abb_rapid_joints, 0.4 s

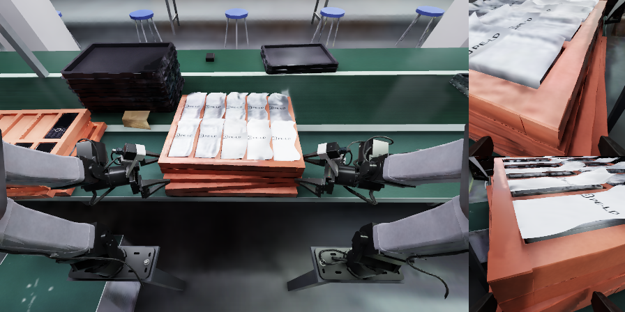R joints -15 83 22 -9 -74 -72, 238 -201 80, 35 90 -25, 94 -35 4, 82. L joints 16 82 22 -6 75 69, 238 216 82, 37 -90 -25, -93 -37 -4, 89. Camera -84 -8 561, 61 1 -79, 1 -100 -1
T_ROB_R: MoveAbsJ [-15.2,82.7,22.3,-8.8,-73.6,-71.6], vmax, fine, tool0;
T_ROB_R: g_MoveTo 82.2;
T_ROB_L: MoveAbsJ [16.5,81.9,21.9,-6.2,75.3,68.8], vmax, fine, tool0;
T_ROB_L: g_MoveTo 88.8;

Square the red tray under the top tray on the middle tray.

T_ROB_R: MoveAbsJ [-12.6,85.8,24.3,-7.9,-73.8,-72.0], vmax, fine, tool0;
T_ROB_R: g_MoveTo 82.6;
T_ROB_L: MoveAbsJ [14.2,84.7,24.2,-7.2,75.4,70.1], vmax, fine, tool0;
T_ROB_L: g_MoveTo 89.6;
